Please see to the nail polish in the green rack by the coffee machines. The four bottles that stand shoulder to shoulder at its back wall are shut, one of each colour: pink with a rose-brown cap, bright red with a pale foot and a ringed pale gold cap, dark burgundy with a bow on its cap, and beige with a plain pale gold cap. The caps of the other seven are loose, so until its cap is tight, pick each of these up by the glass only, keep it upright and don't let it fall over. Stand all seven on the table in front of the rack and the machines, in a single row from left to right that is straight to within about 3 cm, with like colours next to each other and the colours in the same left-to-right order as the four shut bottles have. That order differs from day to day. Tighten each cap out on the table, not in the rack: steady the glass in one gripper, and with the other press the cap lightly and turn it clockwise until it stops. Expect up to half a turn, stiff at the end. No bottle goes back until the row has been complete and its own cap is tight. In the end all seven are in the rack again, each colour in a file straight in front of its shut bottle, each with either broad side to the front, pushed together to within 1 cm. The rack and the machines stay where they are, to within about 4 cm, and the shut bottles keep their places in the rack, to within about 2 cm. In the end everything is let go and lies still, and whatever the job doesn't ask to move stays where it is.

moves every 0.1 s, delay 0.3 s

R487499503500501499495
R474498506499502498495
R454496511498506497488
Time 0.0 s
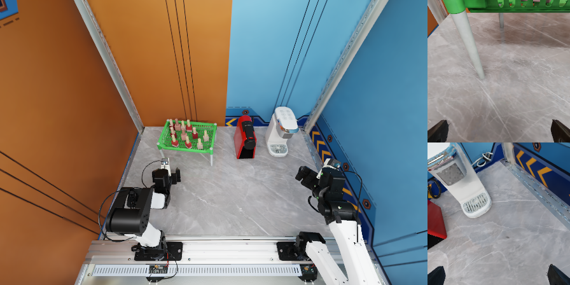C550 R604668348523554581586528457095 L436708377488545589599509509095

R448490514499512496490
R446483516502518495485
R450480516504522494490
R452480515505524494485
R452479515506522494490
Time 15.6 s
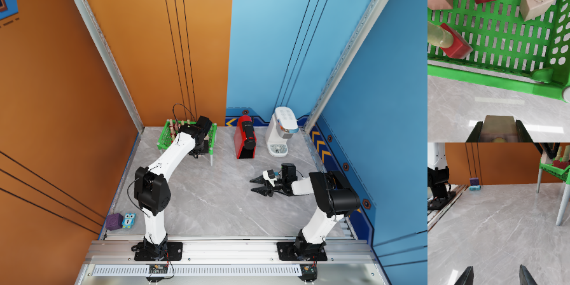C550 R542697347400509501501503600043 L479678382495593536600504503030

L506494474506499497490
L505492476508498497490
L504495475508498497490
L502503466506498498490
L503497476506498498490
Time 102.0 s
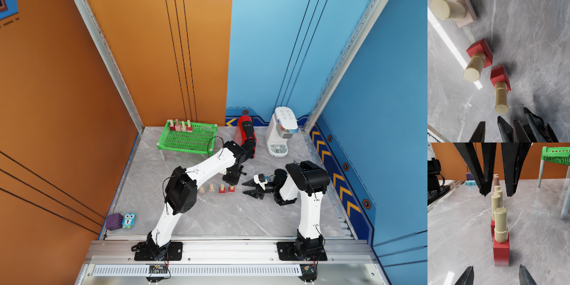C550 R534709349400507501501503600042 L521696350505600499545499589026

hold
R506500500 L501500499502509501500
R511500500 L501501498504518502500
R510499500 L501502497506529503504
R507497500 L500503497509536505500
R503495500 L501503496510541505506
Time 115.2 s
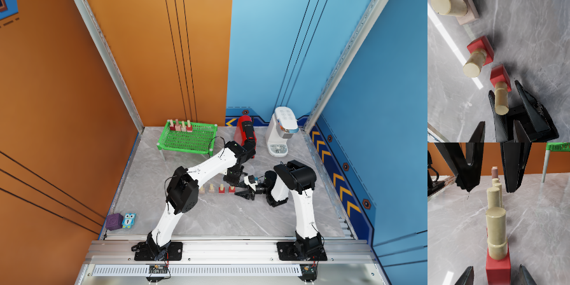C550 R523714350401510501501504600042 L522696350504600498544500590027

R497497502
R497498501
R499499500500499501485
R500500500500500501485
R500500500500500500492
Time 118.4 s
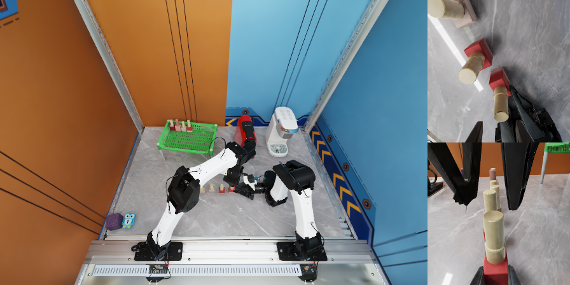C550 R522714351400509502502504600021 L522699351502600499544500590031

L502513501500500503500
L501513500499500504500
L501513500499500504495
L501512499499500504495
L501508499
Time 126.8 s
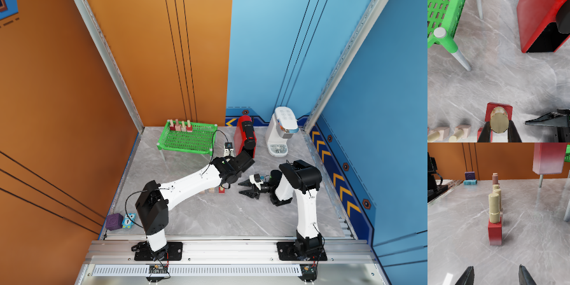C550 R529711350400507501501502600042 L513674362503575566600497498015

R470502501 L448491530496511503490
R471503504500502498500 L450498532497511502490
R473504506500503498500 L453502534497512501490
R482505507499503498500 L458503538498513500490
R491505507498503499500 L462502542500513499490
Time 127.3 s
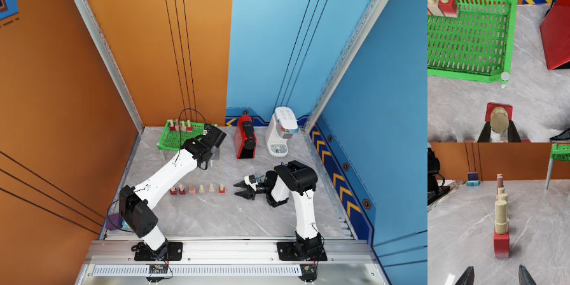C550 R522710348400507498498502600042 L489662375501577564600501497015

R497505506498503499500 L473502549500513498490
R498505505498502499500 L483503557501512498490
R499505504 L496504564501512498490
R499505504 L502506564501510498490
R499505503 L505505563501509498490
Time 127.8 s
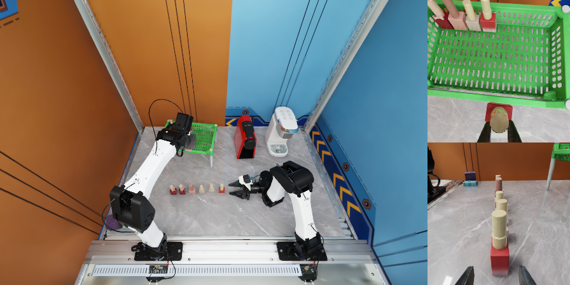C550 R516710349400508499500502600042 L466662390502579561600502494015

R499505502 L505507560499507498490
R500506500 L503509551498506498490
R500505499 L502513542497506499490
R500503499 L503516522495505499490
L505516509495505499490
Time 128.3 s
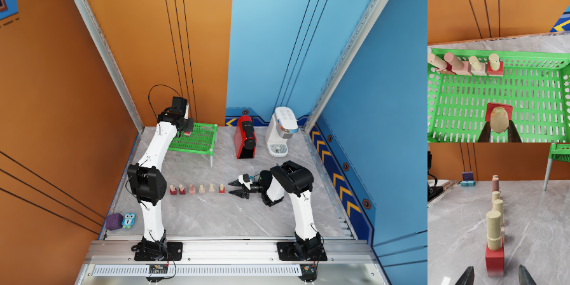C550 R516710350400509501501502600042 L463661416505576564599502489015

L506515500495505499490
L506512500496505499490
L507511502497504498490
L507510503498504498490
L505509504499503498490
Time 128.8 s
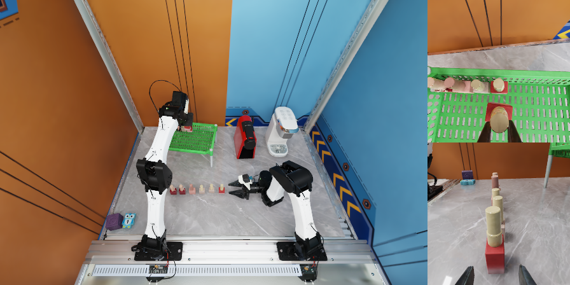C550 R516711350400509501501503600042 L462662423506577563599502488015

L504508504
L502505504
L500504503
L499501503
L499498502
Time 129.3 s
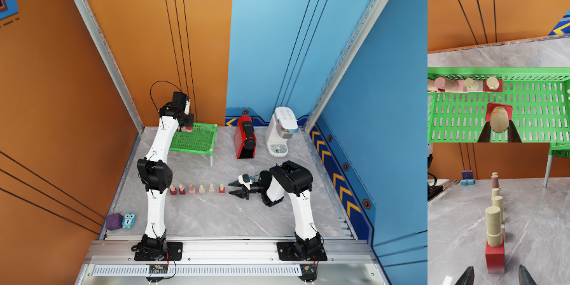C550 R516711350400509501501503600042 L464664423509579561599500485015

L499498501
hold
hold
hold
hold
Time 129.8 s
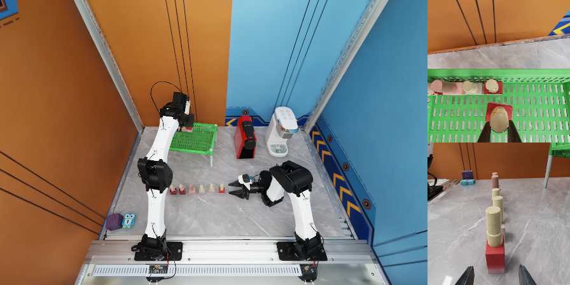C550 R516711350400509501501503600042 L464665424510578561599500484015

L500497499
L500497499
L499501499500497500490
L499505499500493500490
L498509498500490500490
L497506498502488500490
L498498501504489500490
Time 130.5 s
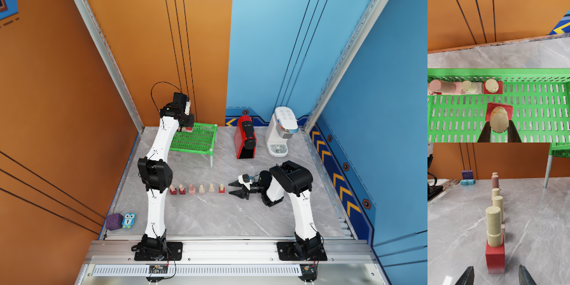C550 R516711350400509501501503600042 L463666424509579560599500485015

L501490506507491499490
L502488509507494499490
L502494510505496499490
L503496507504497500490
L503499505502498500490
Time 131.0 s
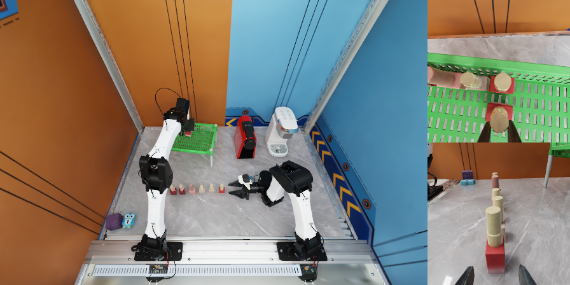C550 R516711350400509501501503600042 L461675425502581558600501495015

L503502504
L504504502
L504505502
L503506501
L503506500
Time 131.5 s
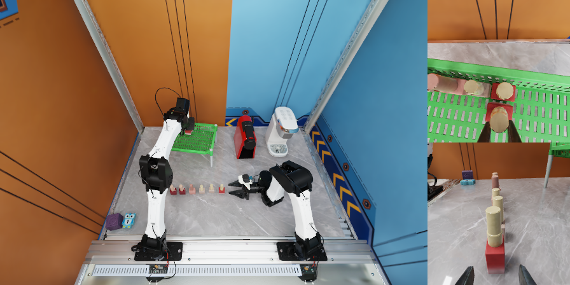C550 R516711350400509501501503600042 L461674427501579561600501498015

L503504500
L503501501
L503500501
L503500501
L503500501
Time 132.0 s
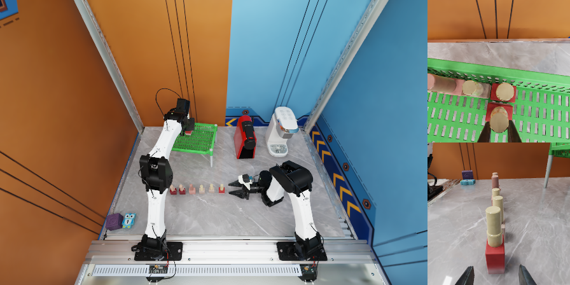C550 R516711350400509501501503600042 L461675427501579561600501498015

L503500501
L502500501
hold
hold
hold
L500502500
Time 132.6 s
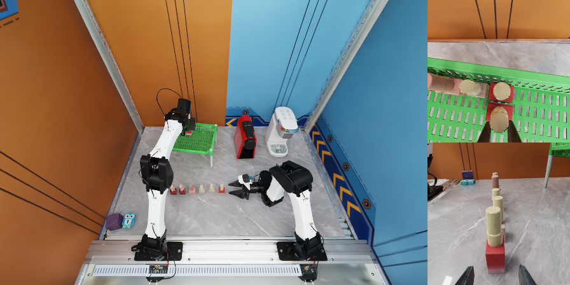C550 R516711350400509501501503600042 L462675427500579562600501499015

L500502500
hold
hold
hold
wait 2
R494502500 L500501500
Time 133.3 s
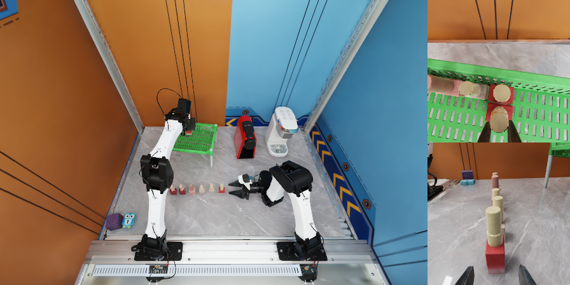C550 R516711350400509501501503600042 L462675427500579562600501499015

R488504499 L500503500
R485504499 L500503500500500500514
R486503500 L500503500500500500509
R488501503 L500493492500500500507
R489501504 L500484482
R493500503 L507479465497495498500
R497500502 L514472448495490496500
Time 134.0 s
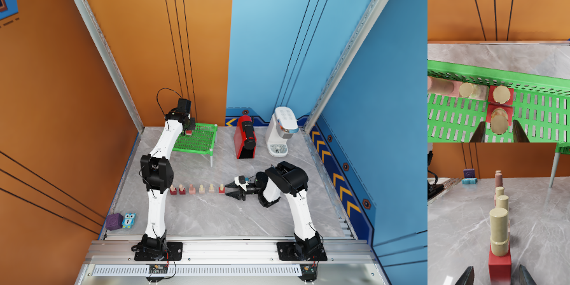C550 R511713349400510499499503600042 L462675428500578562600501499025

R500499502 L526476433491482492500
R500499502 L533486426487475490500
R500499502 L535502422482469488500
L532515419479465488500
L528517418477462488500
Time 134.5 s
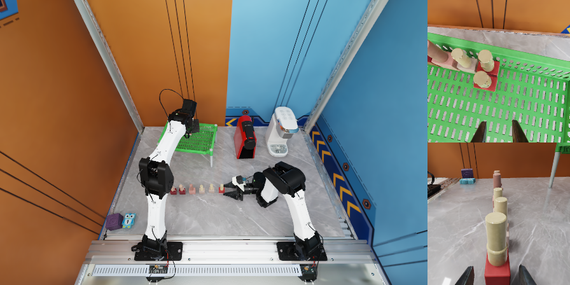C550 R509713349400510500500502600042 L470670415499581558600496507024

L526514417478461489500
R500500500500501500485 L525513417478460489500
R500500500500500500485 L525512418479460489500
R500500500500500500465 L526518420478461489500
R500500499500500500472 L525526420477461489500
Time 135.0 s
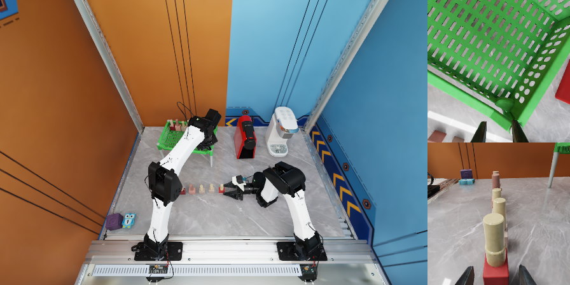C550 R509713350400509500501503600039 L489675389495593537589487544024

R500501500500500500480 L524534424477463489500
R500500500500500500480 L523537428479464489500
R500500500500500500480 L520531443484468489500
R500500500 L518524456488473490500
L511509474493481492500
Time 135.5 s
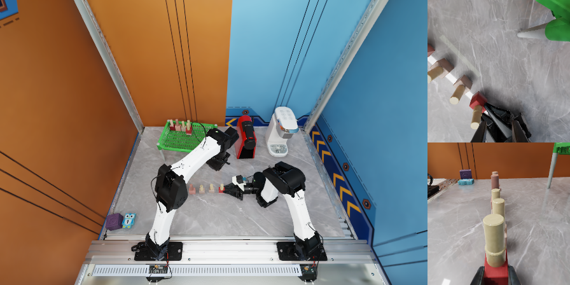C550 R509713350400509501501503600021 L503685366496599514565492576024

L504498484496488494500
L498492489497493497500
L493492488497496499500
L491493487496498500500
L490493487496499501500
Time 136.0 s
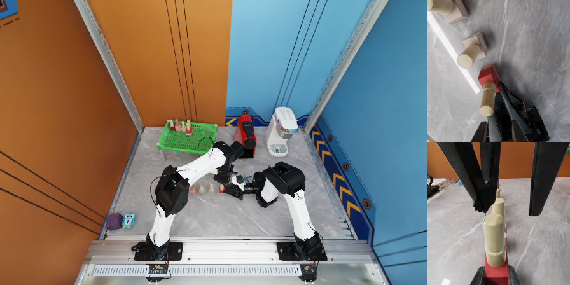C550 R509713350400509501501503600021 L511697353504600501540497592024

L491493489497499501500
L492496491497500502500
L493500493497500502500
L495502496
L497502498
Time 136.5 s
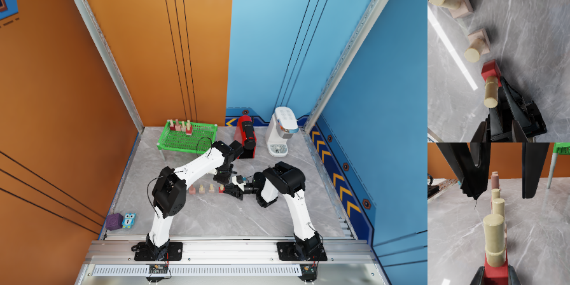C550 R509713350400509501501503600021 L511695351506600501538496593024

hold
hold
hold
hold
hold
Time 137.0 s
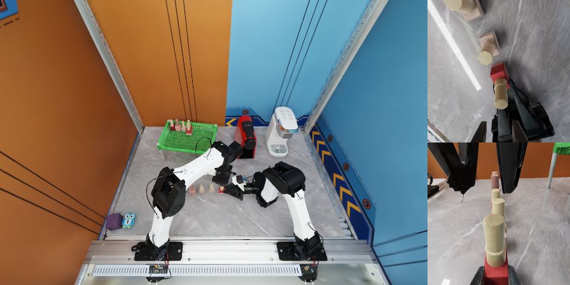C550 R509713350400509501501503600021 L509695349504600499537500593024

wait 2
L501504501500500501500
L501507502500500503500
L501510502500500504508
L501513502500500505508
L501519502500500505500
L502525502500500504500
L502528501500500504500
L503528502
L504521504
L505516504
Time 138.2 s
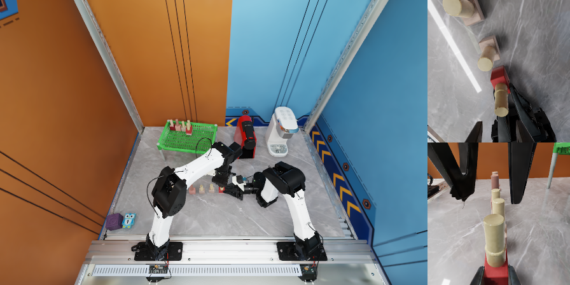C550 R509713350400509501501503600021 L508698349502600498537501593031

L505512504
L504512503
L503512502
L503512502500500502494
L503510501500500502494
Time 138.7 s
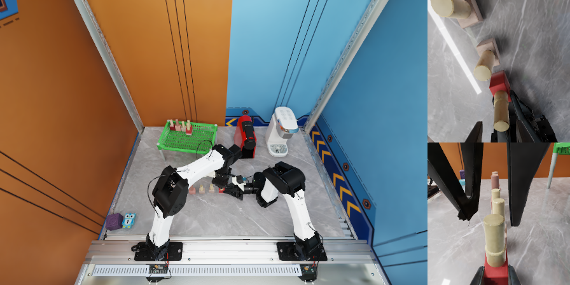C550 R509713350400509501501503600021 L508701350502600499537501593031

L502506500
L501502500
hold
hold
L499500500500500500475
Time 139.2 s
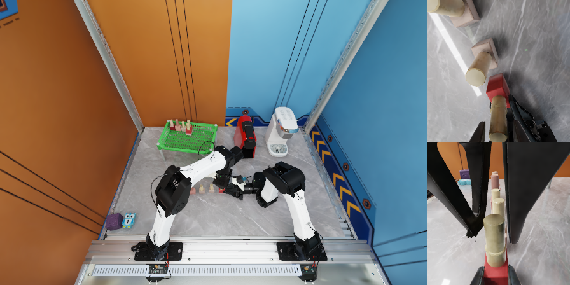C550 R509713350400509501501503600021 L509704350500600499537501593026

L499500500500500500475
L500500500500500500486
L500500500500500500486
L500500500500500500486
L500503500
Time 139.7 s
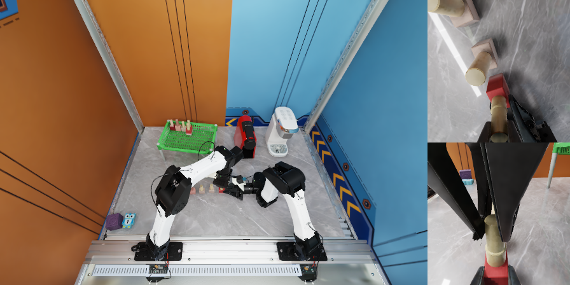C550 R509713350400509501501503600021 L509704350500600499537501593015

L500507500
L500507500500504500490
L500507500500508499490
L500506500500526499490
L500506500500544498490
L500504499500557499490
L501503499499564501490
L501503499499567501490
L501502500499568501490
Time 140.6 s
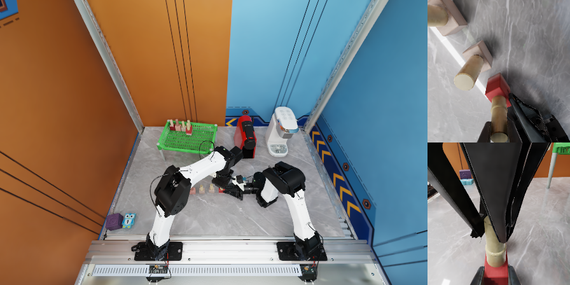C550 R509713350400509501501503600021 L509704350500600499558500582015

L500502500500569500490
L500503501500570500490
L500503500500571500490
L500503500500572500490
R500500497 L500500500500500500490
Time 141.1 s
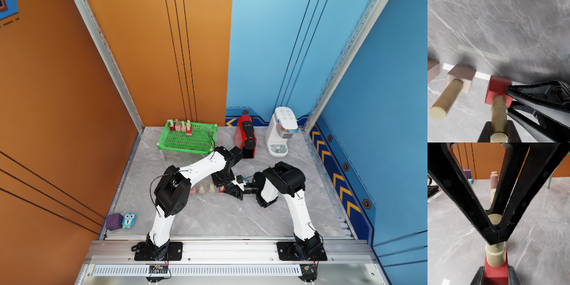C550 R509713350400509502502503600021 L509704349500600499598500519015

R500501497 L500500500500500500490
R500500497 L500500500500495500490
R501500497
R501500497
R500500497 L501501499499508500490
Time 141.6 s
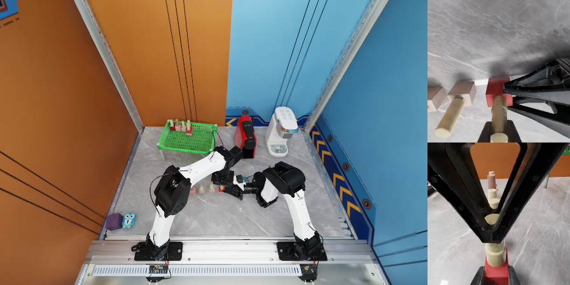C550 R509713351400509503503503600021 L508704350500600500599500485015

R500500497 L501502498499515500490
R500500497 L501502498499521500490
R501500497 L501502498499525500490
R500500497 L501502498499521500490
R500501497 L501502498499518500490
R500500497 L501502498499514500514
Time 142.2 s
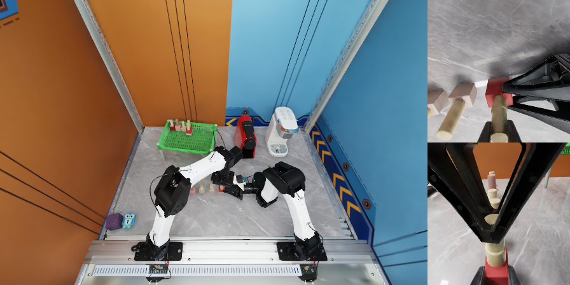C550 R509713351400509503503503600021 L508704350500600499597500476015

R500500497 L501502498499512500508
R500501498 L501502498499508500506
R500500504 L502501499
R500500506501504499490
R500500506501504499490
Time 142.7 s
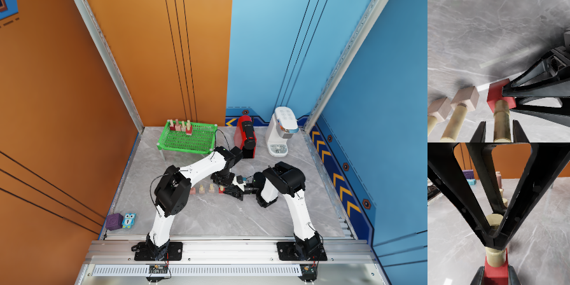C550 R509713349400509499499503600021 L508704349499600499592500461024

R500500506500504499490
R500500506500503500522 L501497501499486496500
R500500506500503500522 L501495502499475493500
R500500505500503500518 L501495502499467492500
R500499503 L502492504499462492500
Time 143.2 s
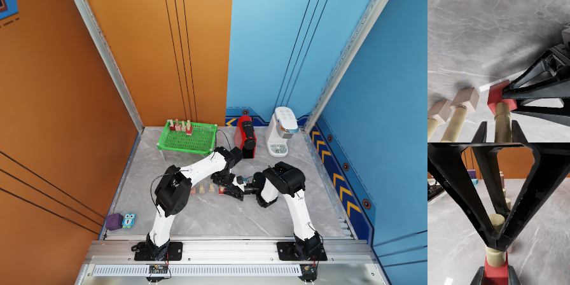C550 R509713348400509498498503600021 L508705349499600499591500458023

R507496501 L503488509516470493500
R514494499 L503486511532480494500
R520491498 L502485514545488497500
R523489498 L509482520553492497500
R516489497 L510481529549493496500
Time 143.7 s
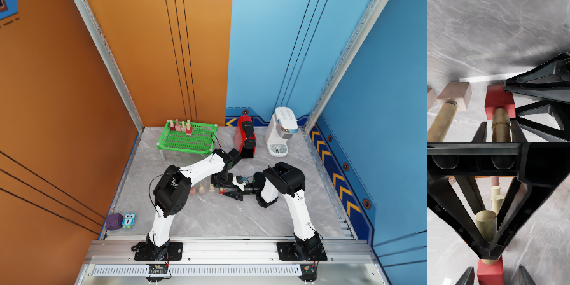C550 R509714349401510501502503600041 L507709347502600499599498490023

R507489496502496502500 L509480533544492495500
R501490496503496502500 L508477532532492494500
R501491497503496502500 L506475527522493493500
R500491497503497502500 L505475521515494493500
R500491498503497502500 L504478515511495494500
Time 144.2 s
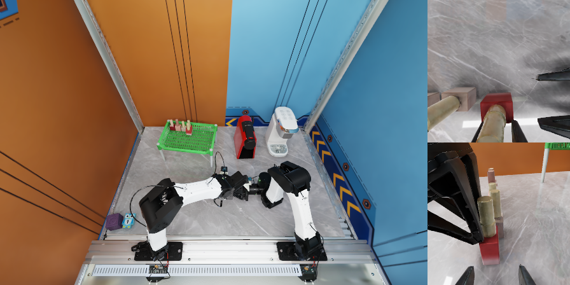C550 R516713350401511504505506600041 L507711346497590543599507491023

R500492498503497501500 L502480511509496494500
R500494499503498501500 L502481510507497495500
R500497499 L501484507506497495500
L501490504503498497500
L501496502
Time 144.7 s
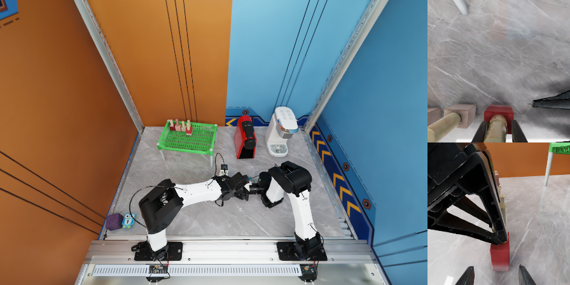C550 R515712349400510501502504600041 L508708350498584554600505495023

hold
hold
hold
L500501500500501500477
L500501500500501500477
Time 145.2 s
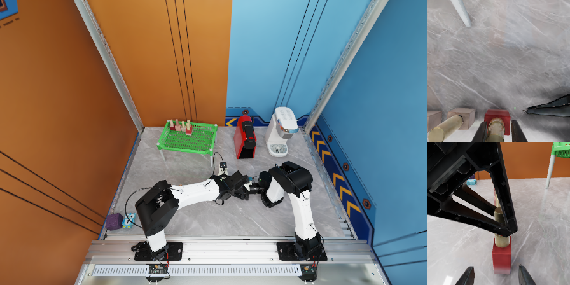C550 R515711349400509500501503600041 L509705352500582557600501498023

L500501500500501500486
L500501500500501500486
L500501500500500500486
L500489502
L500477504
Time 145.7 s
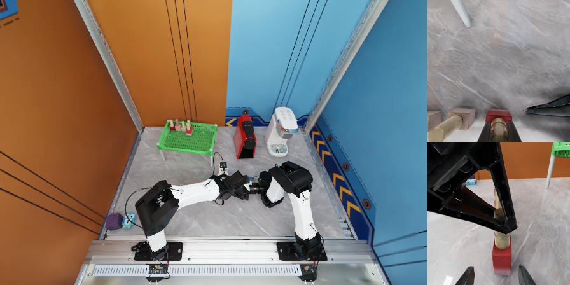C550 R515711349400509500501503600041 L509705352500582557600501498015

L497455509500501500490
L493437513
L483429515499504500490
L474431514498506502490
L467439513496507504490
L465444512495509505490
R492501502 L460455517495510505490
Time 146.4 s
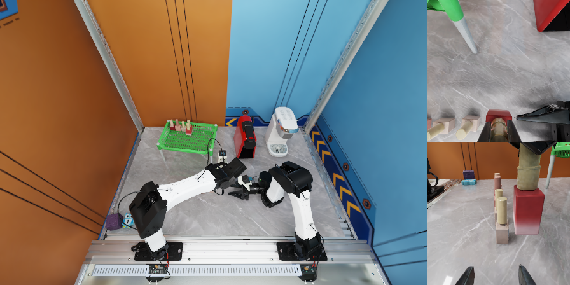C550 R515711349400509500501503600041 L509688357503580560600498498015

R483501503 L456464522496510504490
R475502504500500499500 L451479528496510504490
R469503503 L452489533496510502490
R470506503497501497500 L455495536497511501490
R472508504496502497500 L458496539498512500490
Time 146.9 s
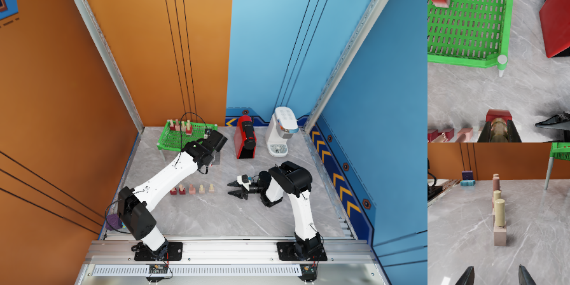C550 R515710349400509501501501600041 L493665368503580559600499495015

R481508503495502497500 L467498546500512499490
R490508503495502497500 L474501553500512499490
R496508502495501498500 L486503558500511498490
R497506501496501498500 L493503561501510498490
R497505500496500499500 L500503560501508498490
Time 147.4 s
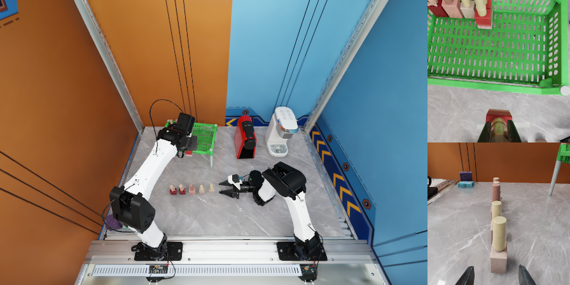C550 R503710350400509500500499600041 L467662385502583556600502493015

R497504500497500499500 L502505557500507498490
R497503500 L503506549498506498490
R498503499 L502508540497505498490
R499502499 L502510521496504499490
L503511506496503499490
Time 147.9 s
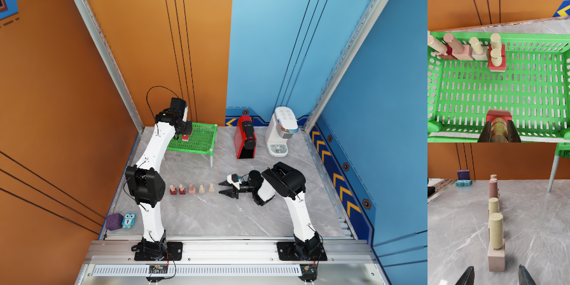C550 R503711351401511501501501600041 L461662408505581558599502488015

L504510497495503499490
L505508499497503498490
L505506501498503498490
L505506503499503498490
L504505503499502498490
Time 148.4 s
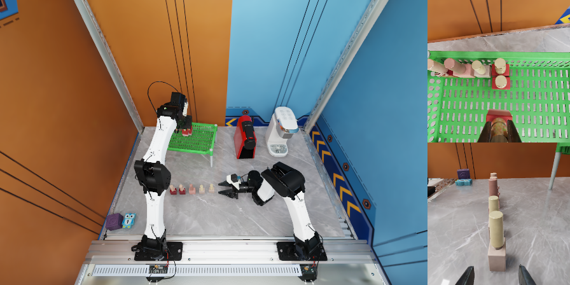C550 R503712351401511501501503600041 L460663417506582557599503486015

L503505503
L502503502
hold
hold
hold
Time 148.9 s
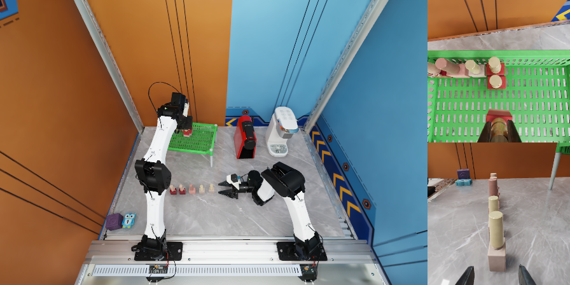C550 R503712351401511501501503600041 L462664417508583556599501484015

hold
L499505506500496500490
L499512511500493500490
L499519515500492500490
L499522517500491500490
L501518518501493500490
L502514518502495500490
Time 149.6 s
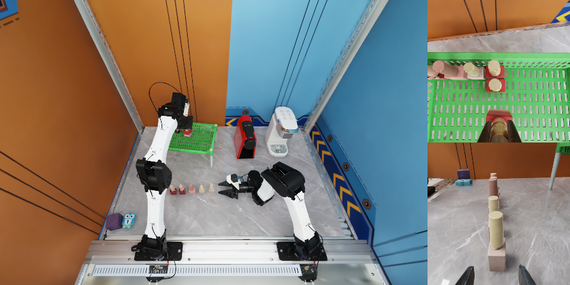C550 R503712351401511501501503600041 L462666419508583555599500486015

L503508513503497500490
L503504508503498500490
L502501505503498501490
L502503502
L502502501
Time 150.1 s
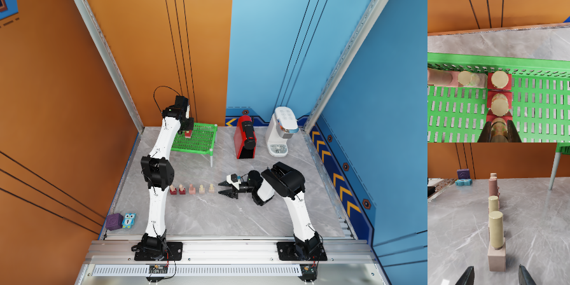C550 R503712351401511501501503600041 L462674424505584554600500491015

L502500500
L502499498
L502499497
L502499496
L502499496
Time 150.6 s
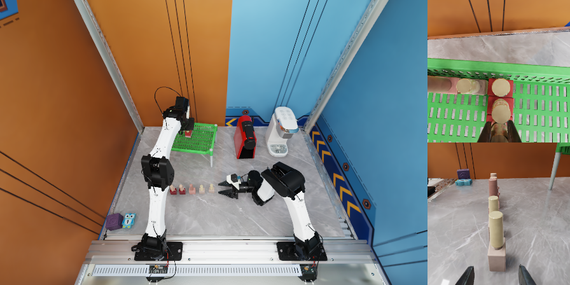C550 R503712351401511501501503600041 L462675426505583556600500491015

L500499496
L500499497
L500499497
L500499497
L500499497
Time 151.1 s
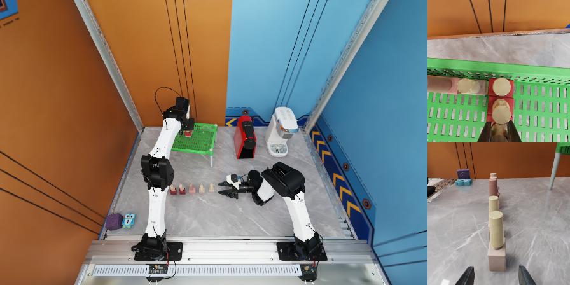C550 R503712351401511501501503600041 L462675426504582557600500492015

L500499497
L500499497
L500499497
L500499497
L500499498
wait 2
